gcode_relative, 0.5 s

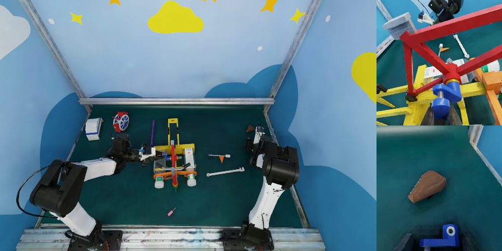R 480 -443 13, 87 -13 -48, -15 -99 0, 54. L 322 59 126, 16 -95 -26, -94 -7 -33, 15. Camera -99 -61 871, 63 -1 -78, -1 -100 0

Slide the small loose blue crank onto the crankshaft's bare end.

T1 G91 G1 X0.8 Y1.8 Z-0.1 A0.2 B0.2 C0.3 S29.1
T2 G91 G1 X0.0 Y0.0 Z0.0 A0.0 B0.0 C0.0 S0.0
